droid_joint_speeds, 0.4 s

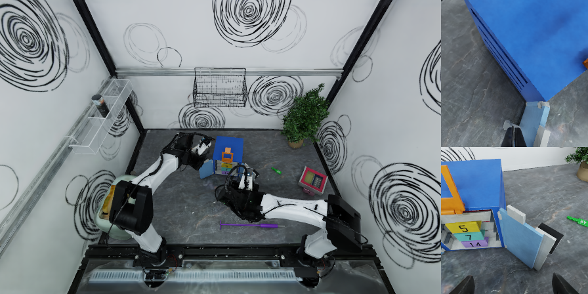R joints 65 91 59 -31 59 62, 273 -60 162, 88 -15 -45, -18 -98 -4, 70. L joints -17 95 71 -31 16 21, 404 134 149, 45 -41 -80, -67 -75 1, 0. Camera -126 52 888, 64 0 -77, 0 -100 1

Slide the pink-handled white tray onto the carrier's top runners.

[-0.55, -0.95, -0.53, -0.26, -0.41, -0.36, 0.26, 0.00, 0.00, 0.00, 0.00, 0.00, 0.00, 1.00]
